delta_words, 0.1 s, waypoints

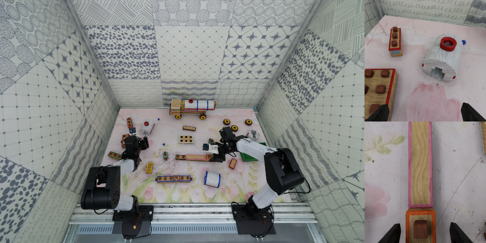R 179 841 409, -51 86 8, 7 -5 100, 55. L -274 798 502, -13 46 88, 98 -5 17, 82. Camera 894, 0 78 63, 100 0 0

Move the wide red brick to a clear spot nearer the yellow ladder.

R right 7 up 18 near 6 tipaway 1 tipleft 1 open 1 L left 30 up 9 away 10 tipnear 10 cw 1 tipright 1 close 1
